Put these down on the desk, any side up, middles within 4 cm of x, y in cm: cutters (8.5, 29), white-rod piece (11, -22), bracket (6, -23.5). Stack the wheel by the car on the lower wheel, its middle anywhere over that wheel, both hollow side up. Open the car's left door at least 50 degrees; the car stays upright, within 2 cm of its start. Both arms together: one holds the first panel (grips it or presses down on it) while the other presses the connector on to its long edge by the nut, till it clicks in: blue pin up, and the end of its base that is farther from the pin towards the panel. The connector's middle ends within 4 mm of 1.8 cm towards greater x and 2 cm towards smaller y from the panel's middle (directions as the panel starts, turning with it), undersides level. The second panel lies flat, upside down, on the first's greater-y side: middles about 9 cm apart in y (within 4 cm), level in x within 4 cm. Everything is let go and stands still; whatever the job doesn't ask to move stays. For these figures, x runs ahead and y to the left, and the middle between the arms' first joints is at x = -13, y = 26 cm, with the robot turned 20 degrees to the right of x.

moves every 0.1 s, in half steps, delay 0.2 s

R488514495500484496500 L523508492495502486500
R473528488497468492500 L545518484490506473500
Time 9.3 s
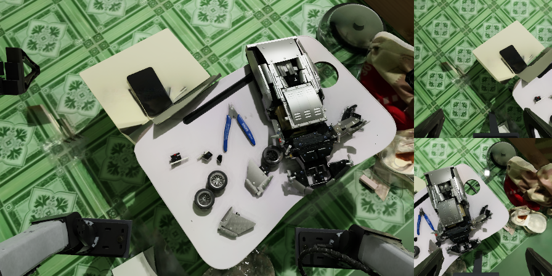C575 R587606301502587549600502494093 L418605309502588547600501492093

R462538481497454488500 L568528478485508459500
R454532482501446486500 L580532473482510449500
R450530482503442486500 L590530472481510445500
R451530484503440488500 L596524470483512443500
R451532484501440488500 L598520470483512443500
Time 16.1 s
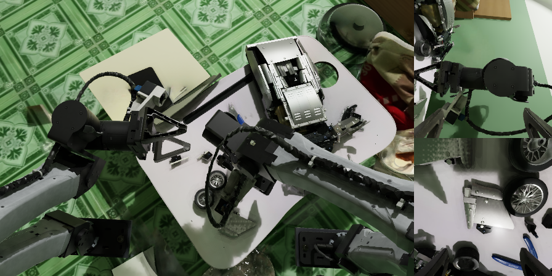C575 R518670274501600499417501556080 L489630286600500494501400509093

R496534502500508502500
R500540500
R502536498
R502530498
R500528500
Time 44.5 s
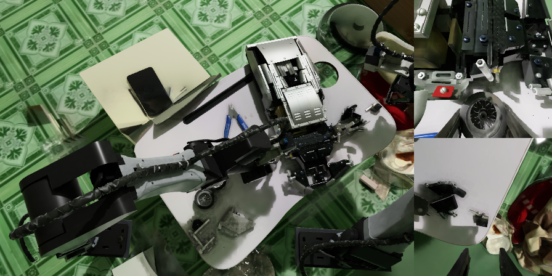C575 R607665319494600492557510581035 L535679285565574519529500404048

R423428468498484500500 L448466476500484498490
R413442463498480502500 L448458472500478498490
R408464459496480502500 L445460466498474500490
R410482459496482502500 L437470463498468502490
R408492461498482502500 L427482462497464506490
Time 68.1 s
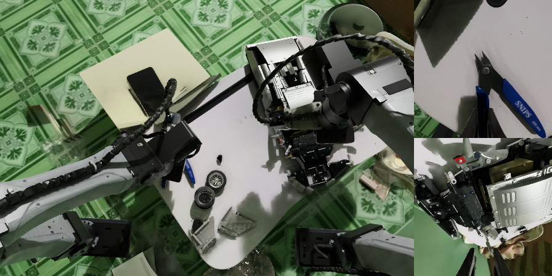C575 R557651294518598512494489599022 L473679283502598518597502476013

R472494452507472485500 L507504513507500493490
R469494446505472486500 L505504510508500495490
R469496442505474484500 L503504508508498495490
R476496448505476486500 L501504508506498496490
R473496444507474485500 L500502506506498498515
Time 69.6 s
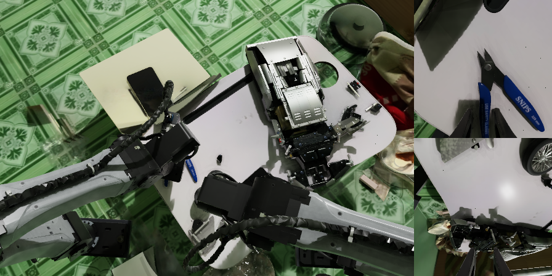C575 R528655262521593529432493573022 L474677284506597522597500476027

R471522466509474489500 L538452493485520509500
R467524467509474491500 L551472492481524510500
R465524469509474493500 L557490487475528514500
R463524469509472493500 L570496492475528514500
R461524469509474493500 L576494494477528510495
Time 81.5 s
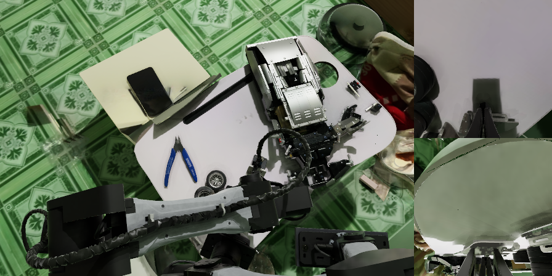C575 R512679243520588543409501541022 L517678255499600499594501465005

R494524500 L511504513
R494524499 L511504515
R494524499 L509504513
R494524499 L509502511
R494524499 L509502511
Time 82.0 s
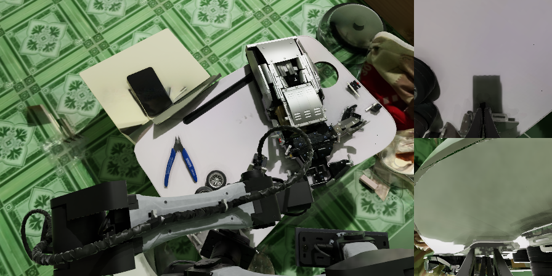C575 R512679243520588544409501541022 L517678255498600497594501465005

R494524497 L511502511
R494524497 L511502511
R494524497 L509502511
R494524499 L509502509
R494524497 L509502509
R492524495 L509502507
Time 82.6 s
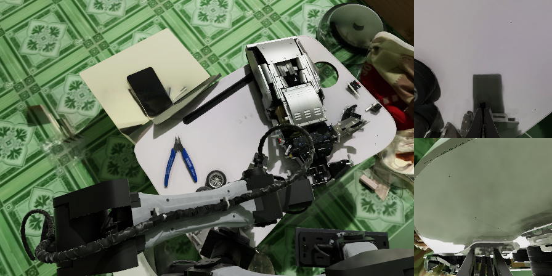C575 R512679243520587544409501541022 L517678256497600496593502464005

R491524493 L509502507
R491524493 L508502505
R491524493 L508502505
R491524493 L508502505
R491524493494502502500 L508502505
R491524493494502502500 L508502505
R491524493494502502500 L508502505
R491524493494502502500 L508502503
R491524493494502502500 L506502503
R491524491494502502500 L506502503
R491524491494502502500 L506502503
R491524493494502502500 L506502503
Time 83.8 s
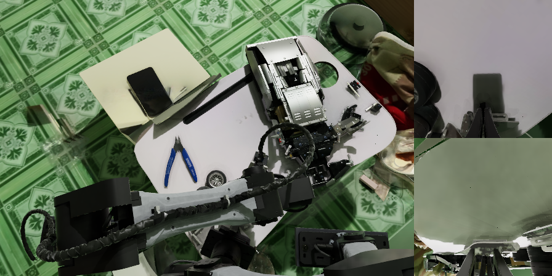C575 R513679244521587545409501541022 L517678256497600496593502464005

R491524493494502502500 L506502503
R491524493494502502500 L506502503
R491524493494502502500 L506502503
R491524493494502502500 L506502503
R491524493494502502500 L506502503
R491524493494502502500 L502500502504500498515
R491524493492502503500 L500500498502500498515
R491496487488502505500 L496500496502500498511
R493470483483500507500 L476494482495502506500
R495438462477500510500 L466472481491506511500
R498408446473500512500 L462450483491510511500
R515398443475498512500 L465438495493520509500
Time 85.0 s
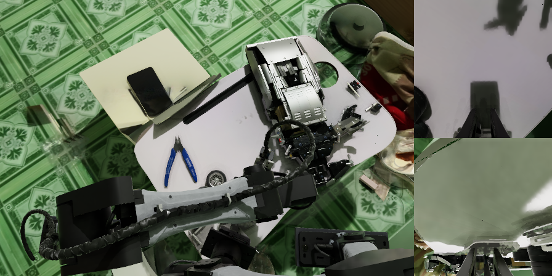C575 R513678242520589540409501542022 L523679260505600503594497465018

R533406441479498510500 L472428506496530504500
R548430454482500503500 L472430504498532502500
R554438455484502501500 L475430510500538500500
R558440455484504501500 L477432512500542498500
R553446459486504501500 L479438508498540498500
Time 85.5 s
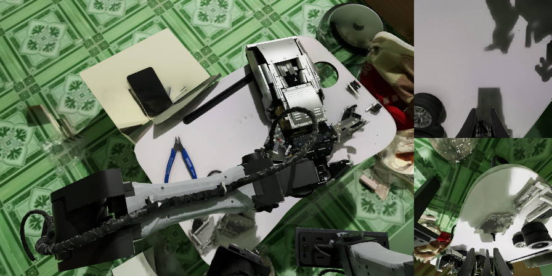C575 R516663231511595528408499540022 L523674267507600507589497455018

R550452468488504501500 L485438515500544496500
R544460476490504501500 L492436521503548494500
R531470485494504500500 L498432528505554490500
R521478492 L501430534505556488500
R512486499 L505432536507560485482
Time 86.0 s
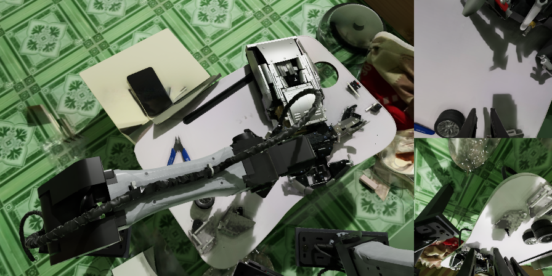C575 R523656224509597521408500540022 L524669277513599511577498436018

R508488499 L509434533507562485482
R506488501 L512440529505564484500
R506488501 L518444523503562484500
R504488500 L514452503499550486500
R502490500 L514462495497546486500
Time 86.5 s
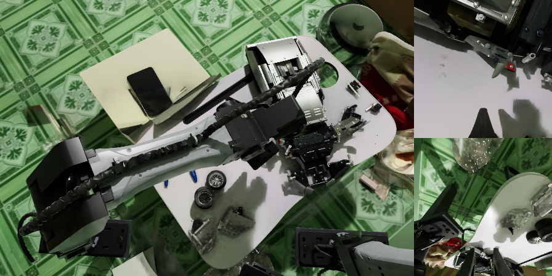C575 R524656224510597521409501541022 L526663293523596517556501417000

R500494500 L513474487495544490500
R496496500 L513478487493542491500
R496498498 L511482487491536491500
R496498498 L510486475489530493500
R496498498 L507492469488528495500
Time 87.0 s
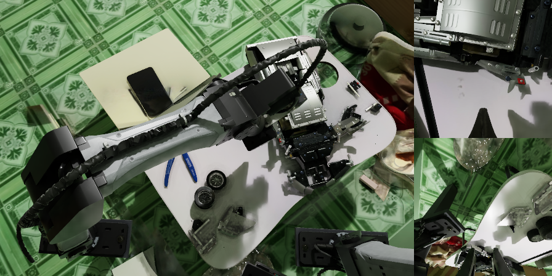C575 R525655224510597521409501541022 L528660301532593518541504409000

R496498498 L509492467488526495500
R496498498 L510492471488526495500
L508492473487524493500
L508490473487524493500
L507488467488522495500
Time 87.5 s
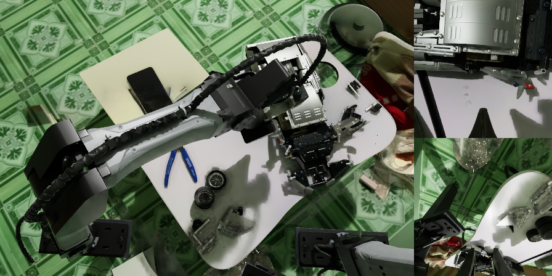C575 R524654224509597520409500541022 L528661304535592517533506406000

L507488459486520495500
L506488455486516495500
L506488455484514495500
L504488455484514497500
L502488454484512497500
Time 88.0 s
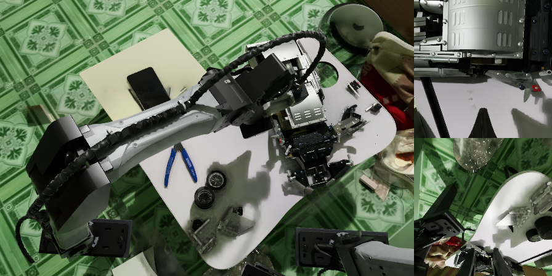C575 R524654224509597520409500541022 L529661305537591517529507405000

L501490458484512499500
L499490464488508499500
L498488474492506499500
L501488484
L501486490
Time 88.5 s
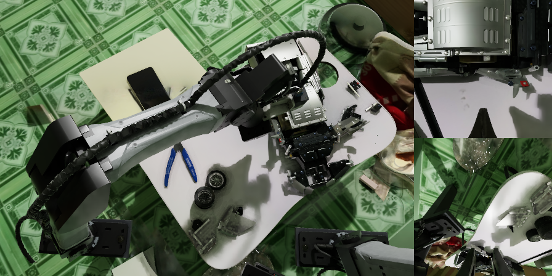C575 R524654224509597520409500541022 L529662302537592510525501403000

L502486496
L502486500
L502492502
hold
hold
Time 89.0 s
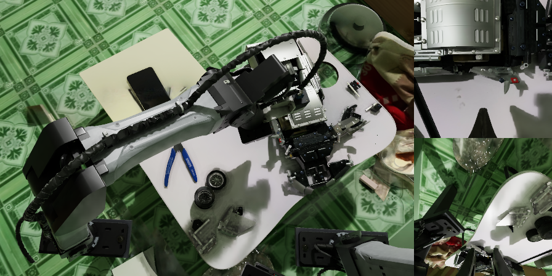C575 R524654224509597520409500541022 L529660300538592508524499403000

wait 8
L514516497
L525530492
L533542491
L536556493
L528558500496496504500
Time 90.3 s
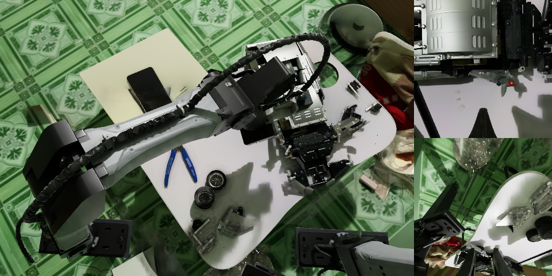C575 R524654224509597520409500541022 L531660299540591510523500403000

L522550504496494502500
L515530507
L510520505
L504516498498482500500
L499518490498468502500
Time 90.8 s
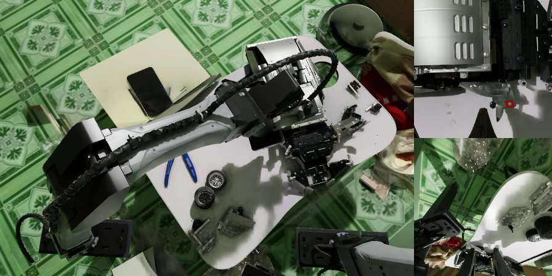C575 R524654224509597520409500541022 L535666298539592509523500403000

L497520482498456502500
L490518479496450502500
L488510481496446500500
L493498483498444498500
L497496482500442496500
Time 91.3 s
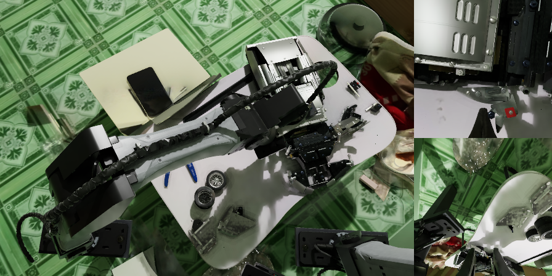C575 R524654224509597520409500541022 L535669295534593517543501410000

L497496482500442496500
L494498480498442496500
L492498481498442498500
L495498484498442498500
L495500488500440500500
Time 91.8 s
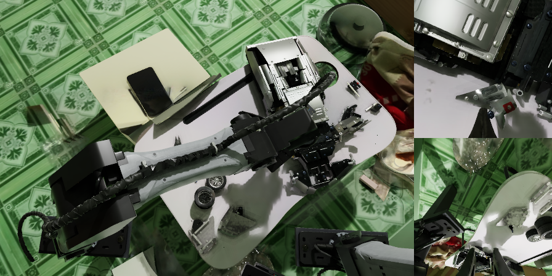C575 R524654224509597520409500541022 L537669290528592527568500427000

L494504495500444502500
L490516495500448506500
L484528499499462510500
L478532504499474510500
L478530506499484510500
